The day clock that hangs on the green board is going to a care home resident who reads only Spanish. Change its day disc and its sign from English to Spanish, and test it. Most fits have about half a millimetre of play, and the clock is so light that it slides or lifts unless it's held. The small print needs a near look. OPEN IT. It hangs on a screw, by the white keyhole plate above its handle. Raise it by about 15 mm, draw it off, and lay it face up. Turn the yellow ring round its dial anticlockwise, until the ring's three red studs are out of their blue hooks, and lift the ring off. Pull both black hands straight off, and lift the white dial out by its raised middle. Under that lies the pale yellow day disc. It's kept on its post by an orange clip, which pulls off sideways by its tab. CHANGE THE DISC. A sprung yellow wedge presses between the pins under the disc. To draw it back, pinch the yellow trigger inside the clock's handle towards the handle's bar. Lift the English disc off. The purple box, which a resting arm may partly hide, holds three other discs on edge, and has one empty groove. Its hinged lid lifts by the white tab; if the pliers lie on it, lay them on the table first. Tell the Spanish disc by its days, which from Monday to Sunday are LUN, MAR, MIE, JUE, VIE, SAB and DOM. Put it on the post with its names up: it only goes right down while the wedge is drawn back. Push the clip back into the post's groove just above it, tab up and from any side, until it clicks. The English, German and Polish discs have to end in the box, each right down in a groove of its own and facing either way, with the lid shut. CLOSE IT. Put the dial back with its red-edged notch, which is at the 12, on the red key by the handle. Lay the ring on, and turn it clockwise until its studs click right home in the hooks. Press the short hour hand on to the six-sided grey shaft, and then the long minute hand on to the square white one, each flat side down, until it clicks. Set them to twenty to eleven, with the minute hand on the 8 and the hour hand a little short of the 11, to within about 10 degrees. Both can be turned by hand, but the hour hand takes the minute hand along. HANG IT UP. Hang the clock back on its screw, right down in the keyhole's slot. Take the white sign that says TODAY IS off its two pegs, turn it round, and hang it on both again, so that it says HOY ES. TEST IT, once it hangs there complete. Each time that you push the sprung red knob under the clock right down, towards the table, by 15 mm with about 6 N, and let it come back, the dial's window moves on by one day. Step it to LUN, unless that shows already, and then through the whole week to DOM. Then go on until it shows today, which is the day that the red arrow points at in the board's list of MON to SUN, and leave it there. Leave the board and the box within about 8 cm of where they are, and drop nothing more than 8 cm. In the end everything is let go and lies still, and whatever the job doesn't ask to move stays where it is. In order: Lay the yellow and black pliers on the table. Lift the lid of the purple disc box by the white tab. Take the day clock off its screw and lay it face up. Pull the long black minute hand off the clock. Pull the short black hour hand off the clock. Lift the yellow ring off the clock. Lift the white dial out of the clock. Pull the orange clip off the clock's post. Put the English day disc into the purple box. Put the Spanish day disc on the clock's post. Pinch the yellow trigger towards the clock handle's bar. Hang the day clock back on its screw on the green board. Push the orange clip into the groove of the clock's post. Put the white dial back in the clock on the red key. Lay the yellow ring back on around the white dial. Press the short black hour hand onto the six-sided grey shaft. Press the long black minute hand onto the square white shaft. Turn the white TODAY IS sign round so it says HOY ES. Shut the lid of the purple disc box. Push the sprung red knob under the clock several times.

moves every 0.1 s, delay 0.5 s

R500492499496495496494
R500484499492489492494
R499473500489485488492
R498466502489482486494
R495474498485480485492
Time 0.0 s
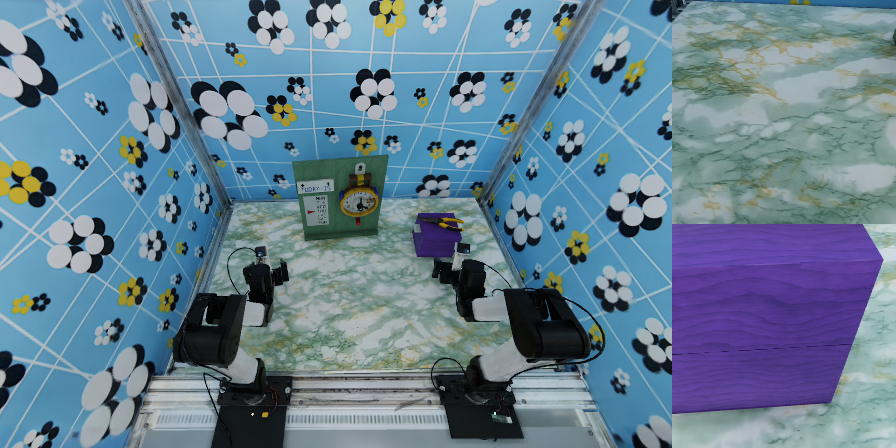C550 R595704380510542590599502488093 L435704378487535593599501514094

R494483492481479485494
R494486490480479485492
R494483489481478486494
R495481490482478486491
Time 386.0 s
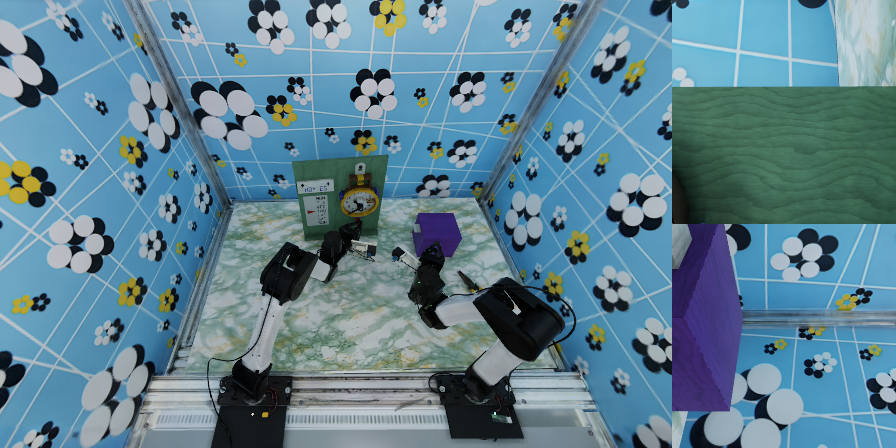C550 R573681376546499589502400498028 L519699416561507579497600493029

hold
hold
hold
L499489501502499499500
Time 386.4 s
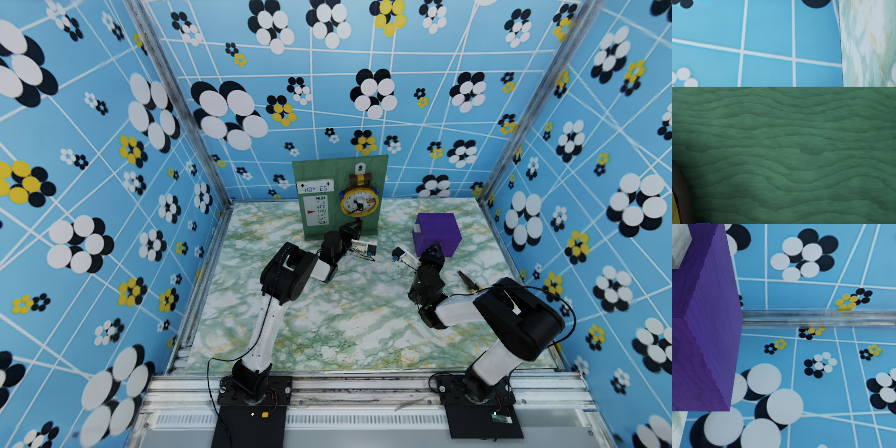C550 R573681376546499589502400498028 L519699416561506579498600494029

L500479501505499498500
L499495500501500500500
L499513499497500502500
L499523499495500503500
L498537497491500505500
L497551495488500507500
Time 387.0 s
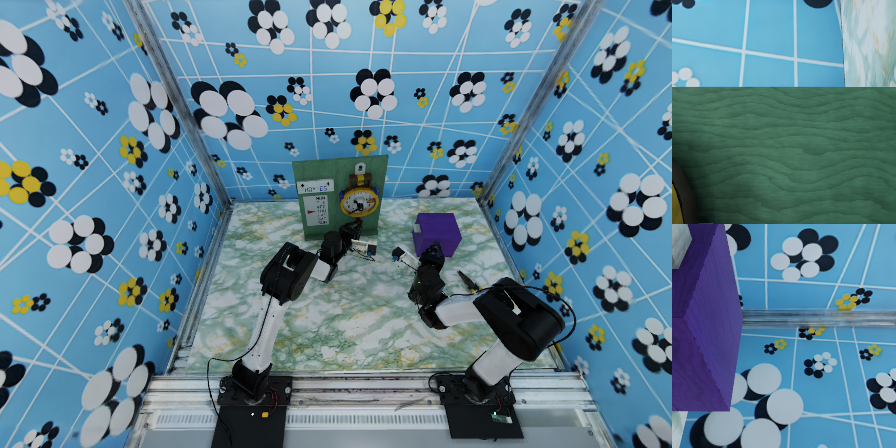C550 R573681376546499589502400498028 L519698416561506579498600494029

L496564493485500509500
L496564493486500509500
L495572491483500510500
L495572491483500510500
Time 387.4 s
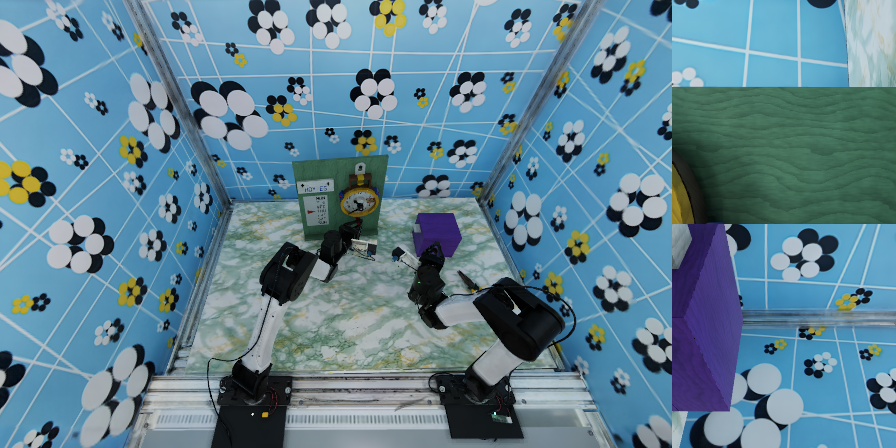C550 R573681376546499589502400498028 L519698416561506579498600494029

L494580489481500511500
L494577489481500511500
L494576489481500511500
L496546493488500507500
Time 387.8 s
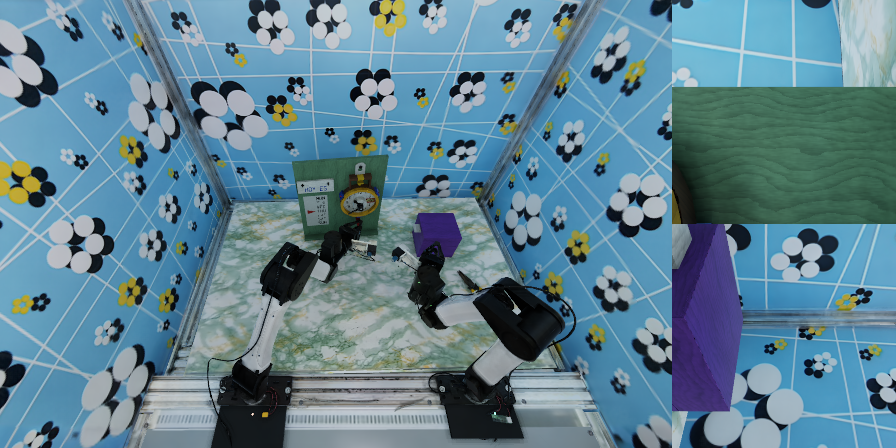C550 R573681376546499589502400498028 L519699416561507579497600494029

L498520497494500504500
L499496499499500501500
L500472500505500498500
L501463500507500497500
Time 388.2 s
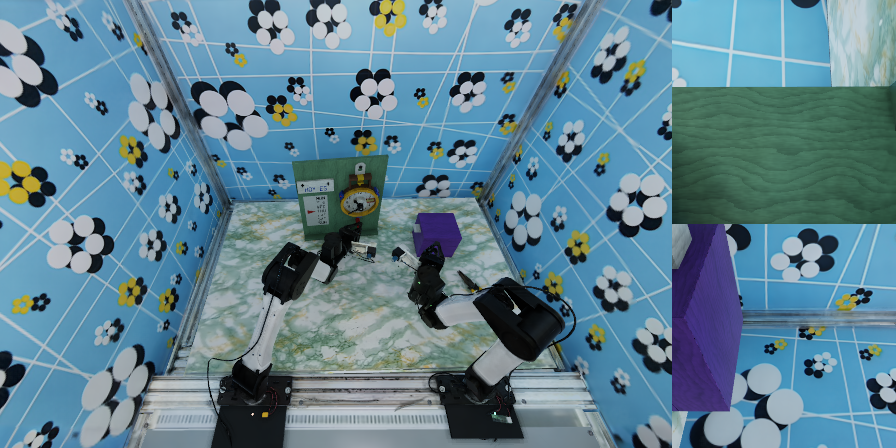C550 R573681376546499589502400498028 L519702416561508579497600493029

L501460500508500496500
L500489500502500499500
L499513499497500502500
L498526499494499504500
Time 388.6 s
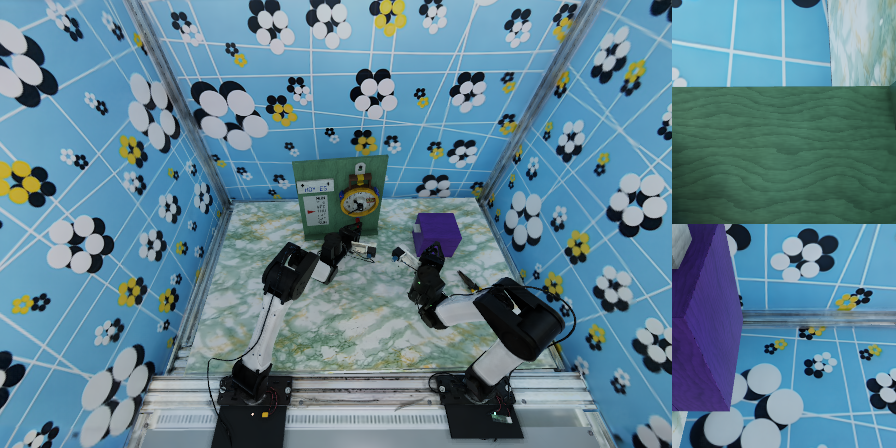C550 R573681376546499589502400498028 L519702416560508579497600493029

L499530498494500504500
L498544496490500506500
L496556494488500507500
L495570493485500509500
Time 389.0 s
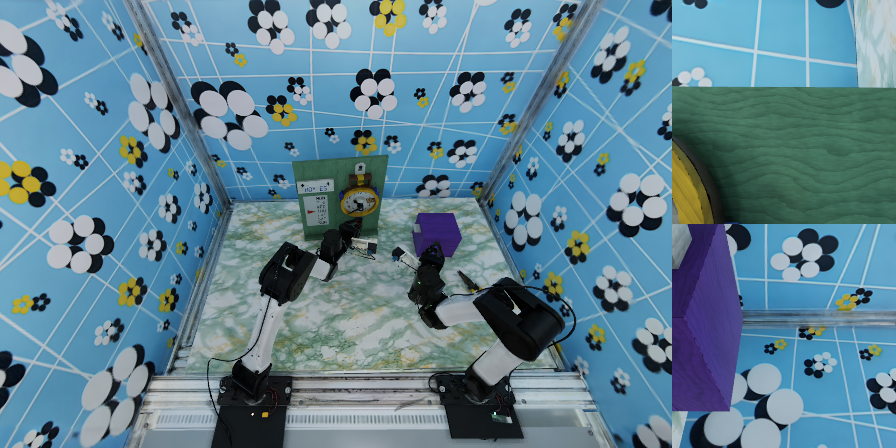C550 R573681376546499589502400498028 L519695416561504579499600496029

L495564493486500508500
L495571490483500510500
L494581488480500512500
L494580488480500512500
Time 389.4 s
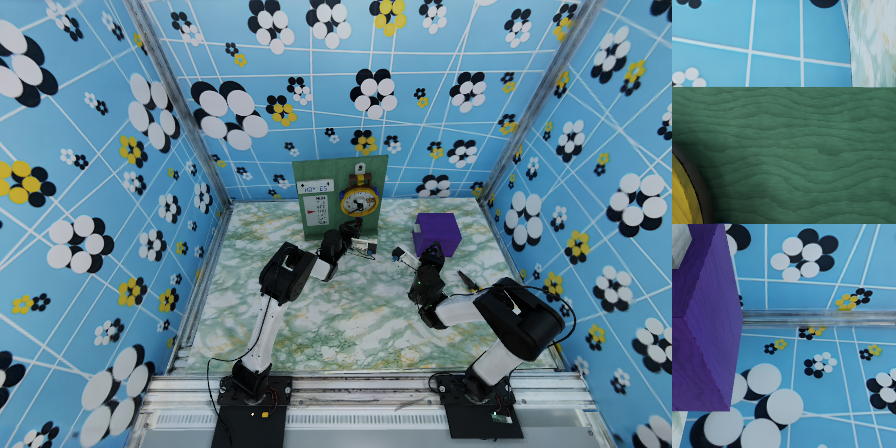C550 R573681376546499589502400498028 L519697416561506579498600494029

L494579489481500511500
L494573489482500511500
L496545493488500507500
L498520497494500504500
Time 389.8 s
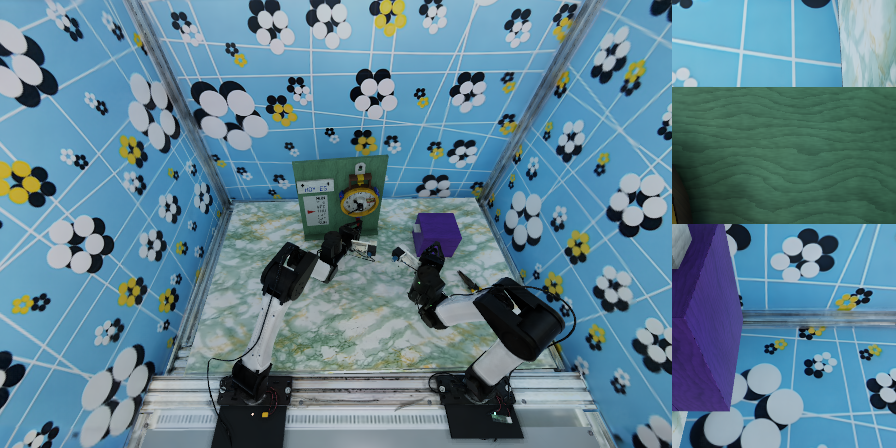C550 R573681376546499589502400498028 L519699416561506579498600494029

L499496499499500501500
L500472500505500498500
L501464500507500497500
L501461500508500496500
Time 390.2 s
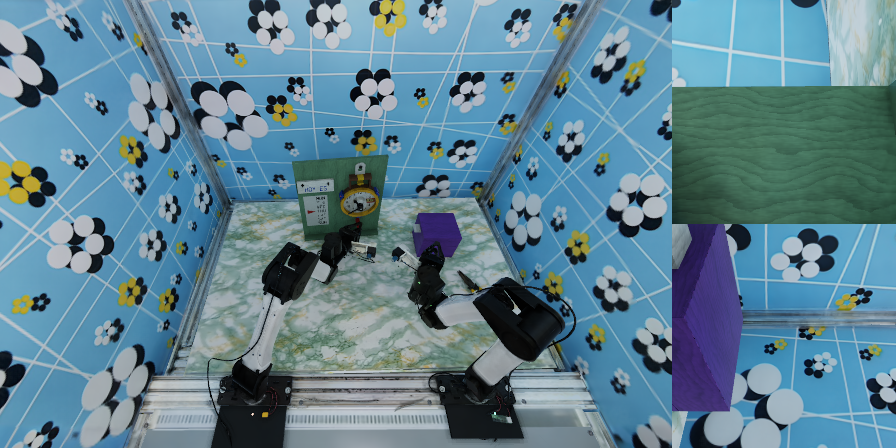C550 R573681376546499589502400498028 L519702416560508579497600492029

L500489500502500499500
L498512499498499502500
L498526498495500503500
L498530498494500504500
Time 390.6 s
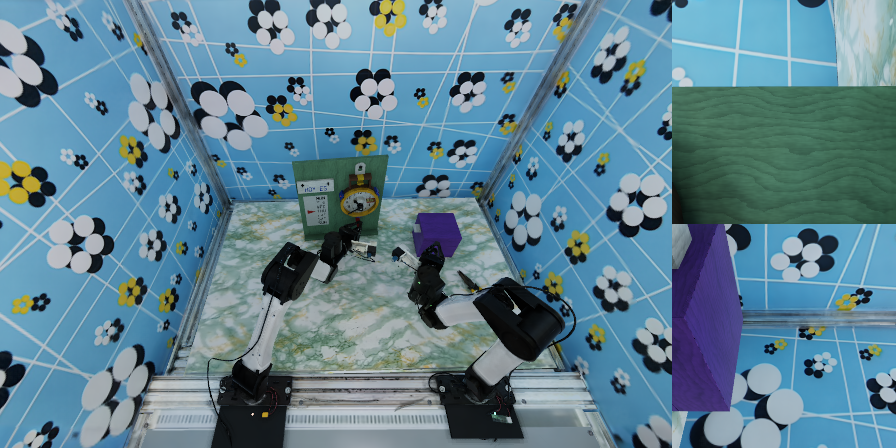C550 R573681376546499589502400498028 L519698416561506579498600494029

L497544496490500506500
L497559494487500508500
L496571492484500509500
L496565492486500508500
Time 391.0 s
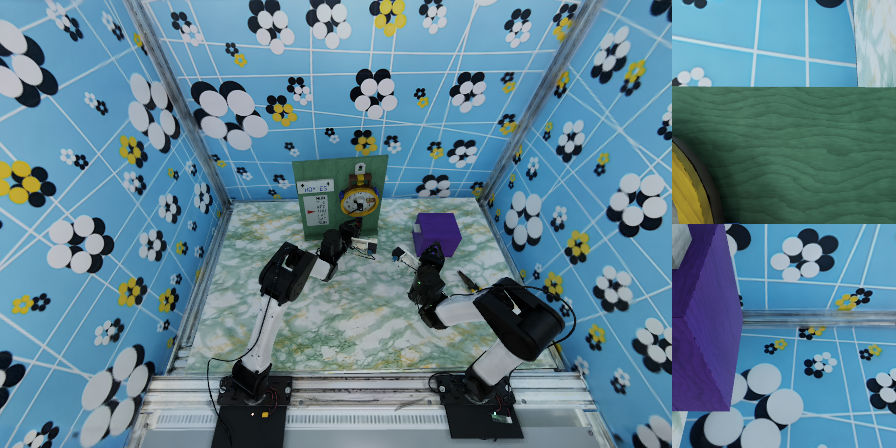C550 R573681376546499589502400498028 L519695416561504579499600496029

L495571490484500510500
L493581489481500511500
L493580489480500511500
L493576489481500511500
L497544492488500507500
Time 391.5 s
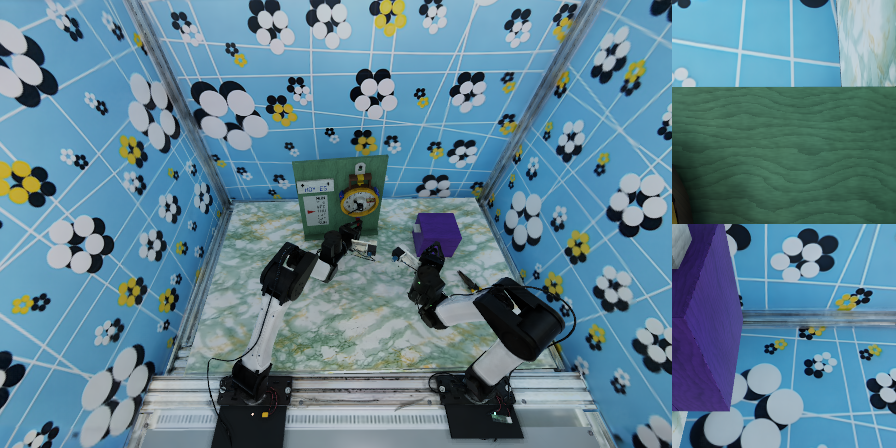C550 R573681376546499589502400498028 L519699416561507579497600494029

L499520496493500504500
L500496498499500501500
L500472501505500498500
L500464501507500497500
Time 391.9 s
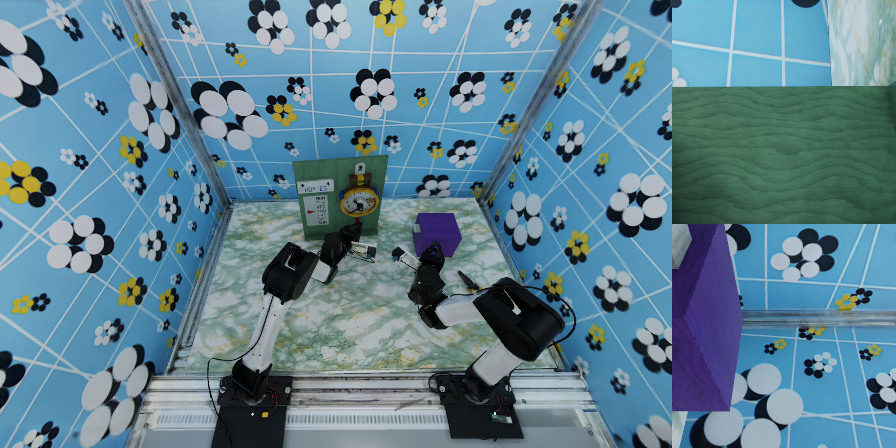C550 R573681376546499589502400498028 L519702416560508579497600493029

L500461501508500496500
L500489500502500499500
L499512499497500502500
L499526498494500504500
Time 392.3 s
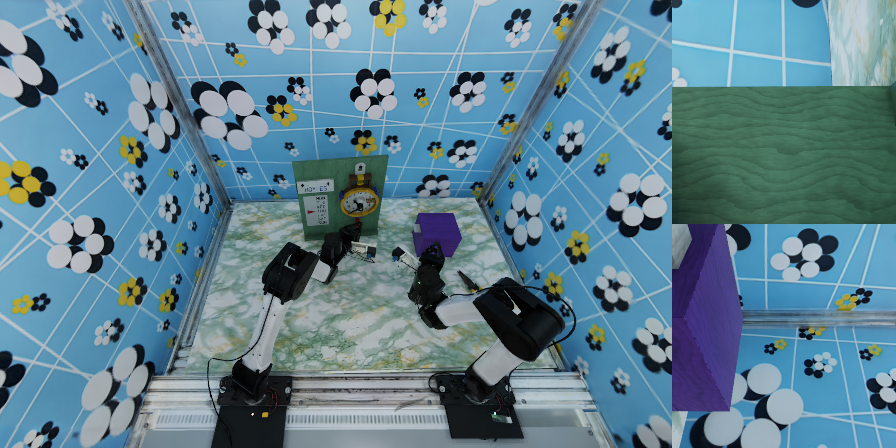C550 R573681376546499589502400498028 L519701416560507579497600493029

L499530498493500504500
L498543496490500506500
L497556494488500507500
L496569492485500509500
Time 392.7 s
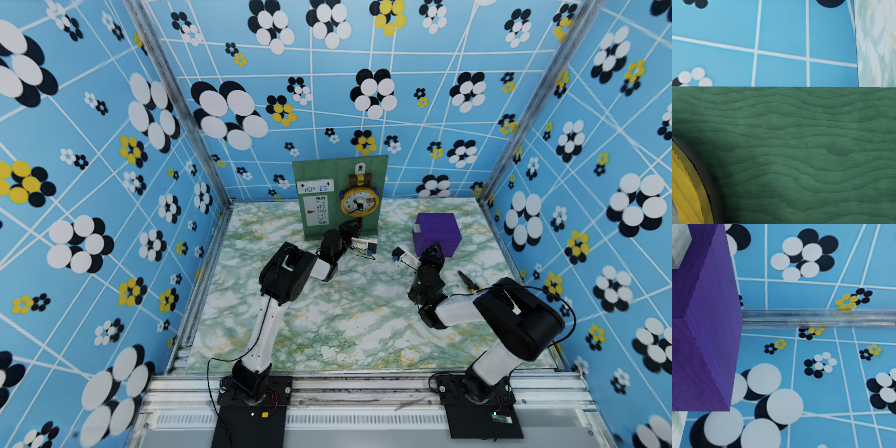C550 R573681376546499589502400498028 L519695416561504579499600496029

L496564492486500508500
L494571491483500510500
L494571491483500510500
L494581489480500511500
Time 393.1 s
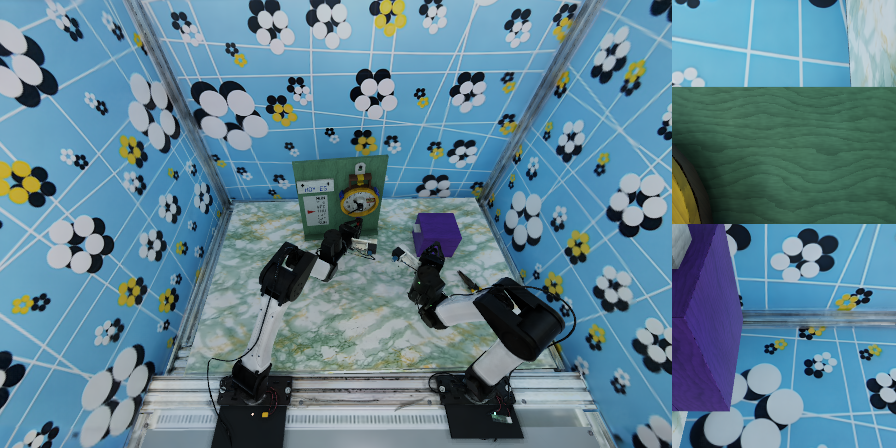C550 R573681376546499589502400498028 L519697416561506579497600494029

L494578488481500511500
L494576488481500511500
L494574488481500511500
L496545493488500507500
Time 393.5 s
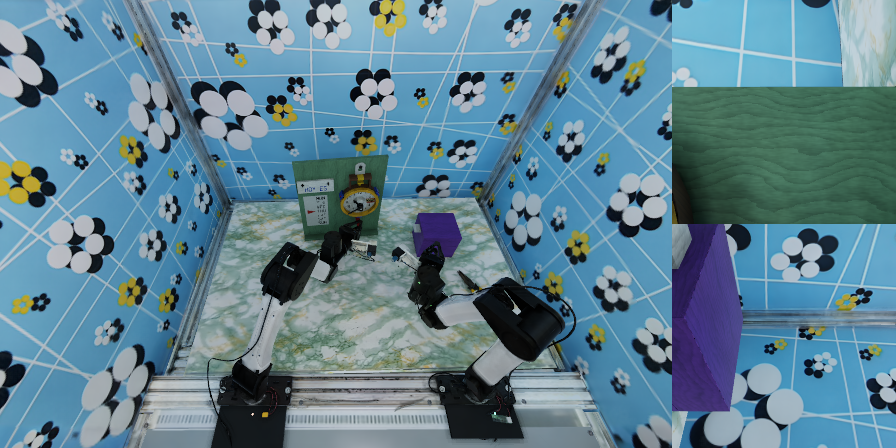C550 R573681376546499589502400498028 L519699416561506579497600494029

L498520496493500504500
L499496498499500501500
L500472500505500498500
L500464501507500497500
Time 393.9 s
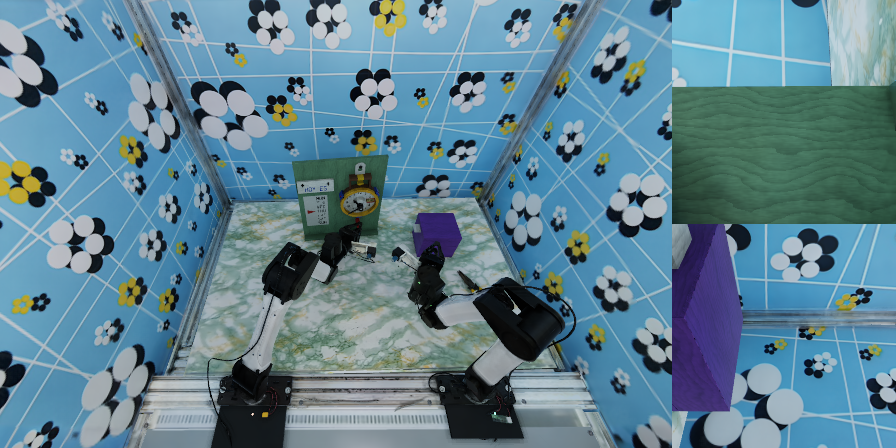C550 R573681376546499589502400498028 L519702416560508579497600493029

L500462501508500496500
L500490499502500499500
L499512498497500502500
L499526498494500504500
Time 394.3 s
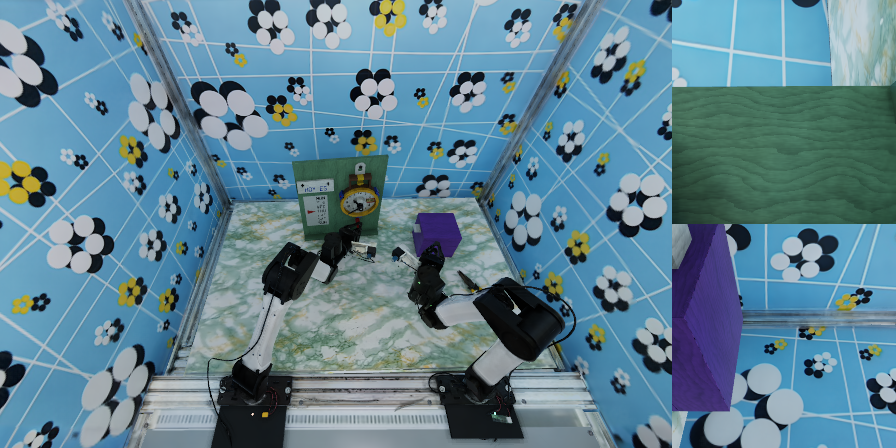C550 R573681376546499589502400498028 L519701416560507579497600493029

L498530498493500504500
L498543496490500506500
L497556494487500507500
L496569492485500509500
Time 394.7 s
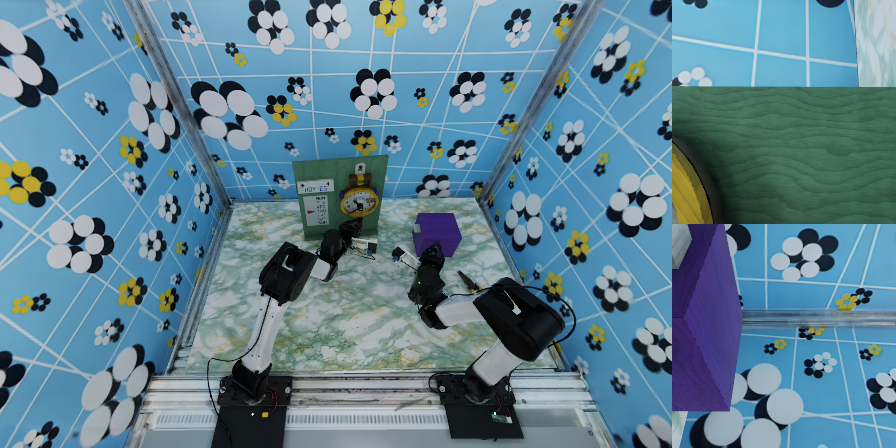C550 R573681376546499589502400498028 L519695416561504579499600496029

L495564492486500508500
L494571490484500509500
L495571490483500510500
L494581488480500511500
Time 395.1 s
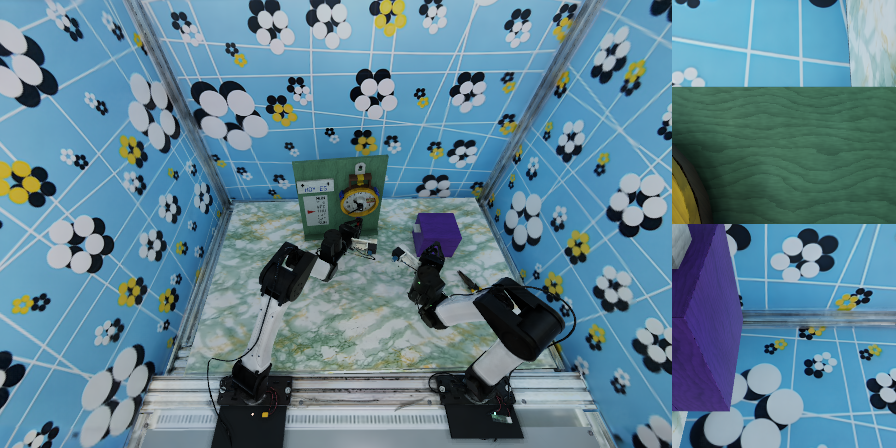C550 R573681376546499589502400498028 L519696416561506579498600495029

L494578488480500511500
L493577489481500511500
L493574489481500511500
L496545492488500507500
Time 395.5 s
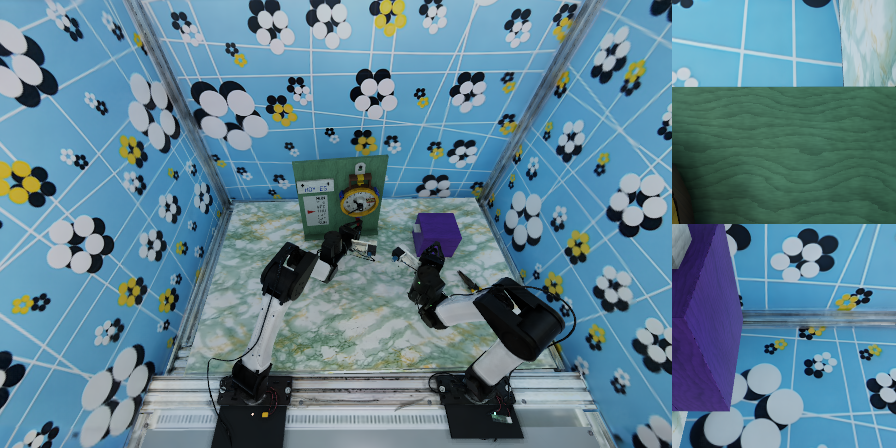C550 R573681376546499589502400498028 L519699416561506579497600494029

L499520496494500504500
L499501498498500501500
L500481500503500499500
L500482500
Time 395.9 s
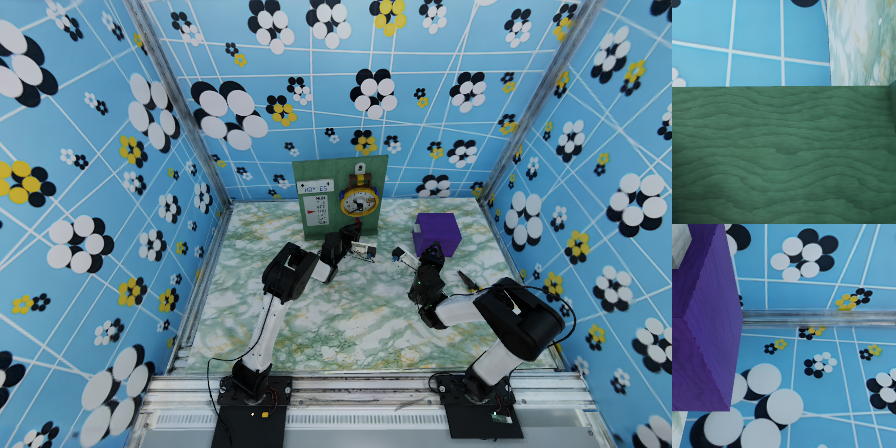C550 R573681376546499589502400498028 L519702416560508579497600493029

L500487500
L499496499
hold
hold
L492501487499500500506
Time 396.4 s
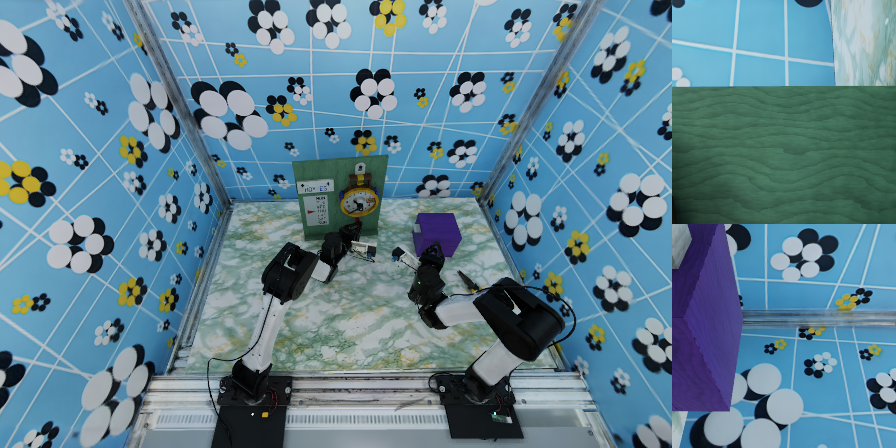C550 R573681376546499589502400498028 L519700416560507579497600494029

L484501476498499499506
L482494467496499493500
L484484467494498487500
L486479469492496481500
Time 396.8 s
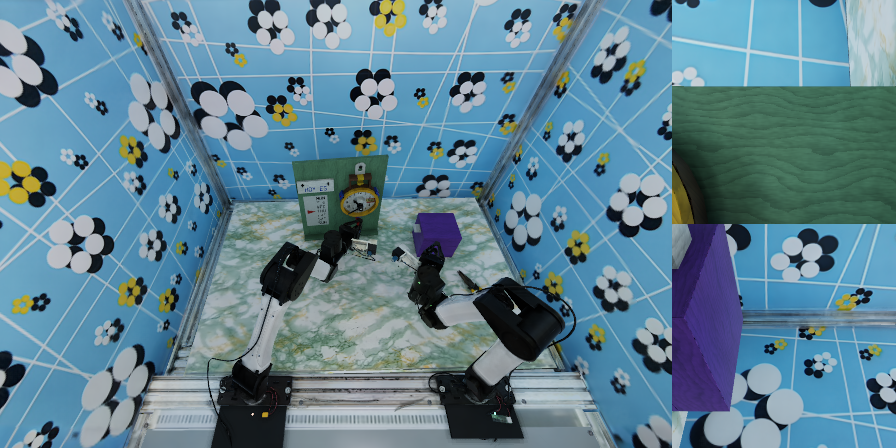C550 R573681376546499589502400498028 L519697416560505579498600495029

L488477469490496478500
L491473469490495475500
L491470469490495474500
L489470470490494473500
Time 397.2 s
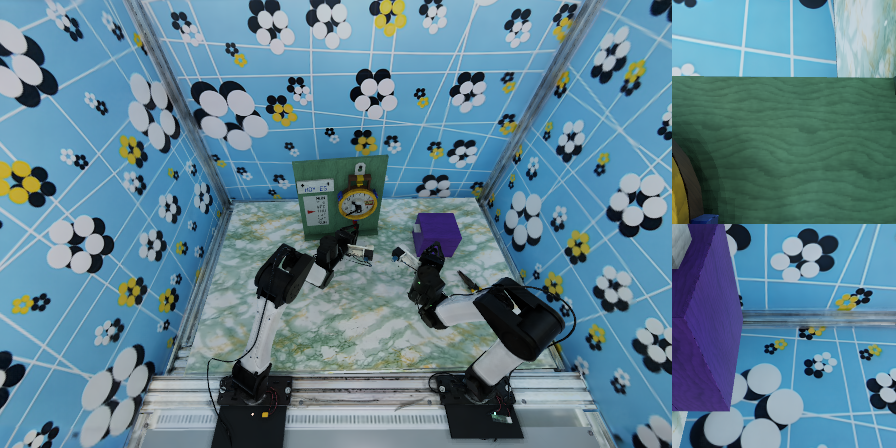C550 R573681376546499589502400498028 L515697409560507579499600492034

L488472470489494473500
L490481481492495480500
L494490491495496487500
L496498499498497493500
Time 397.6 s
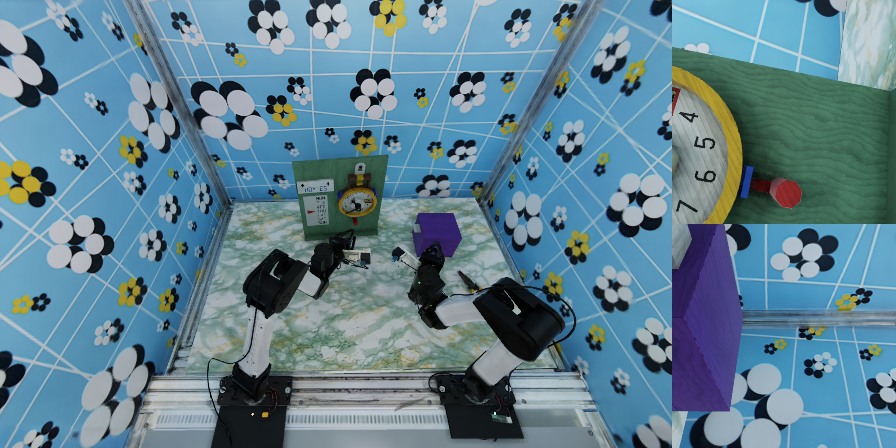C550 R573681376546499589502400498028 L512693400559507581514597482034

L497503499498498496500
L498503498499499497500
L499503498
L499503498
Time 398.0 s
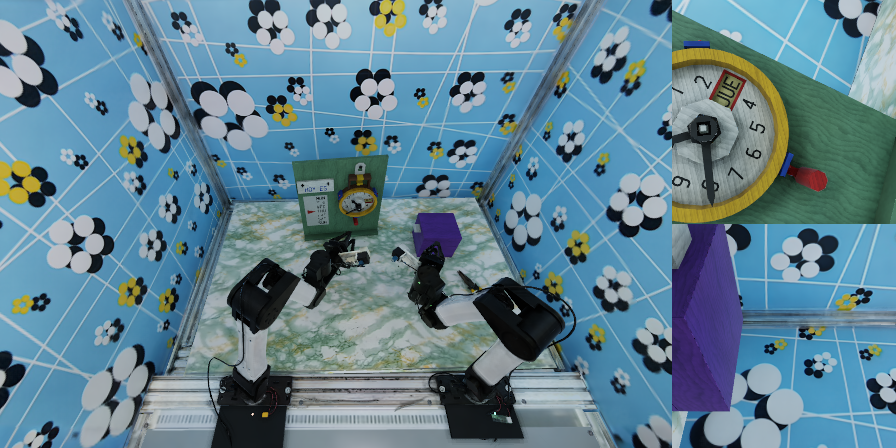C550 R573681376546499589502400498028 L509684390556502583536589474034

L500502499
L501503499
L501504500
L501505500
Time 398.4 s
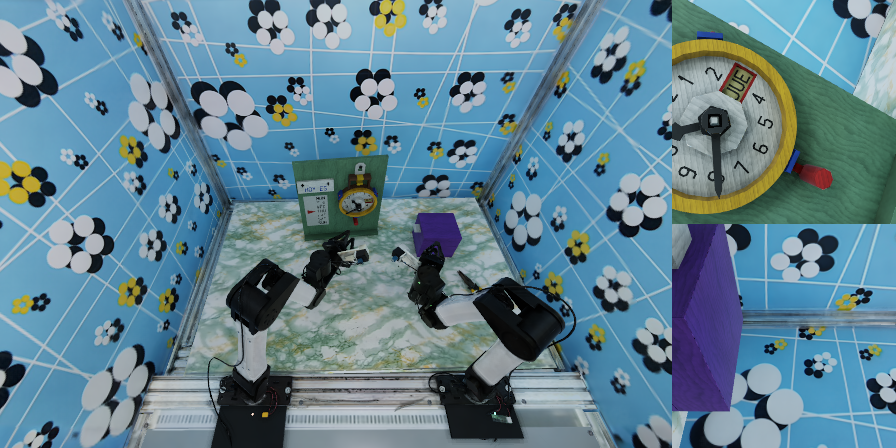C550 R573681376546499589502400498028 L508683390554500584541587473034

L500505500
L500505500
L500504500
L500503500
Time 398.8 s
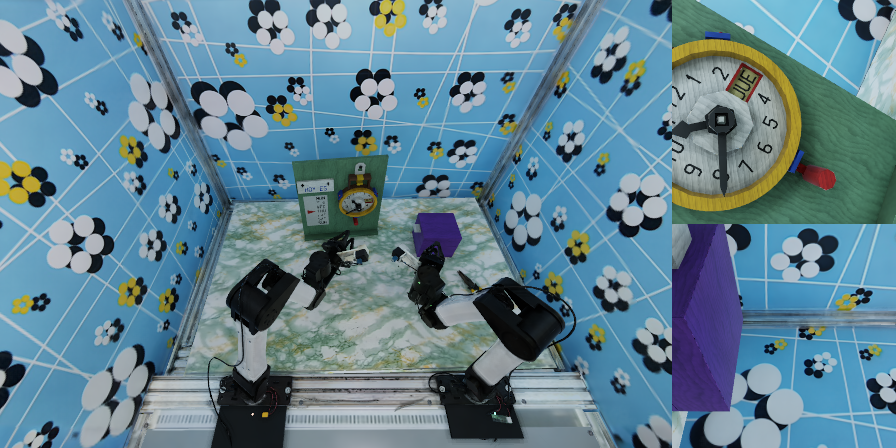C550 R573681376546499589502400498028 L508682390554499584544586473034

hold
hold
hold
hold
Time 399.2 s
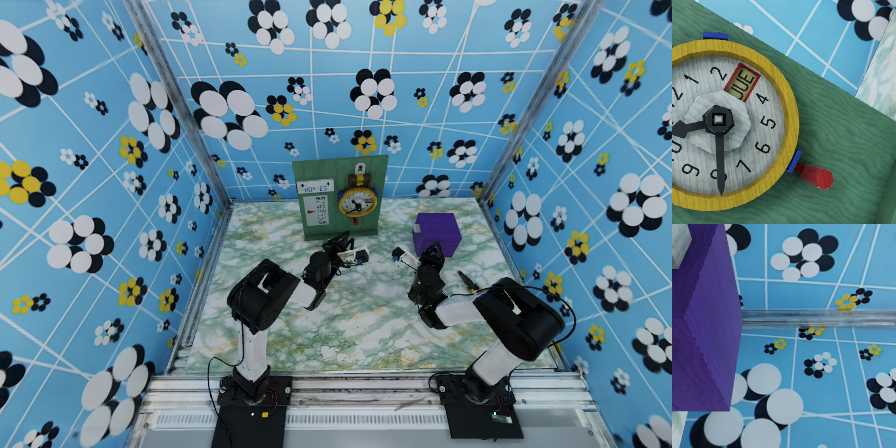C550 R573681376546499589502400498028 L508683390554499584543586473034

hold
hold
hold
hold
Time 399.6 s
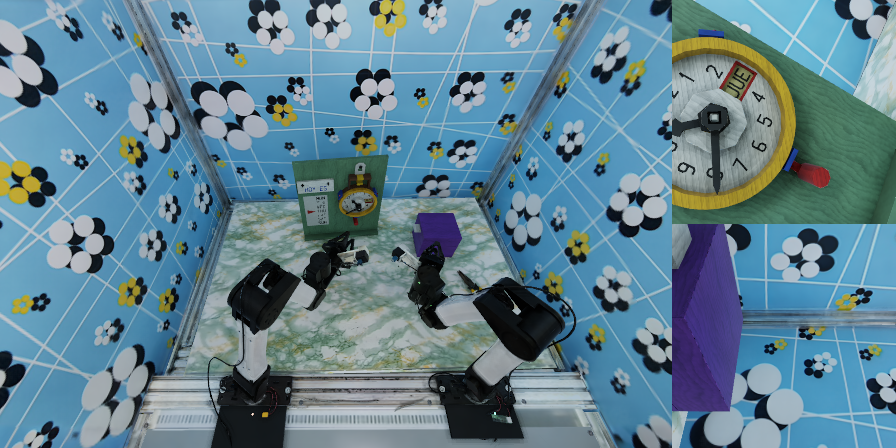C550 R573681376546499589502400498028 L508683390554499584543586473034

hold
hold
hold
hold
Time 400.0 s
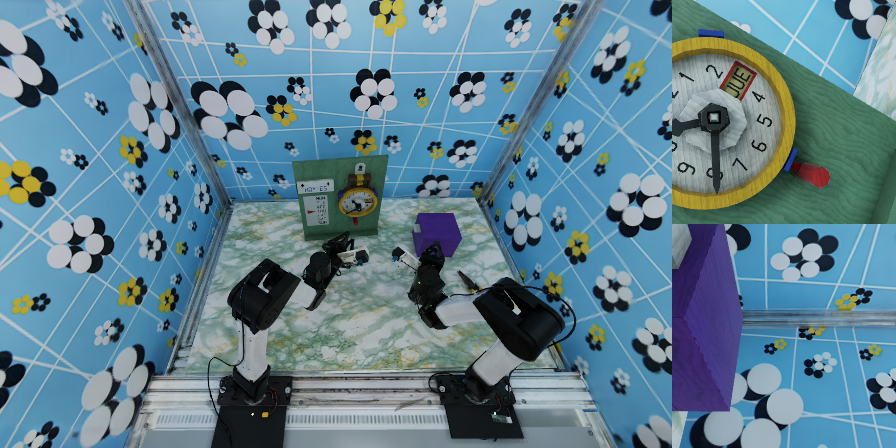C550 R573681376546499589502400498028 L508683390554499584543586473034

hold
hold
hold
hold
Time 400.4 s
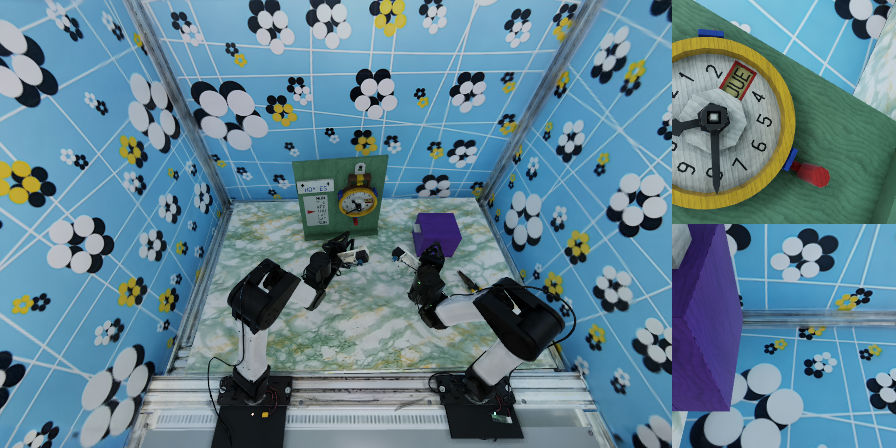C550 R573681376546499589502400498028 L508683390554499584543586473034

done
